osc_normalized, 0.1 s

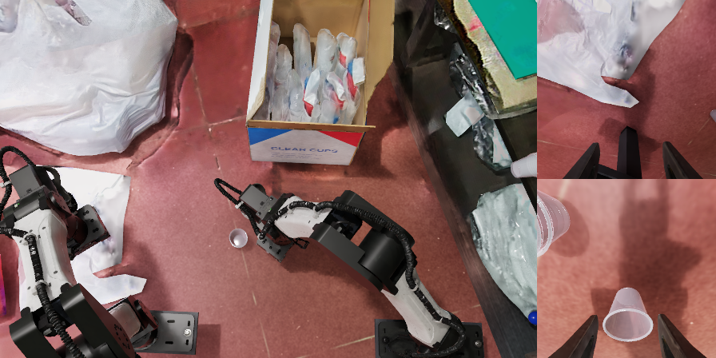R 212 12 40, -1 -1 -100, 81 -59 0, 54. L 165 394 216, 1 0 -100, 57 -82 0, 55. Camera -2 34 1211, 29 1 -96, 4 -100 0

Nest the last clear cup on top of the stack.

[0.000, 0.000, 0.000, -0.003, -0.003, 0.000, 0.27, 0.000, 0.000, 0.000, 0.000, 0.000, 0.000, -0.15]
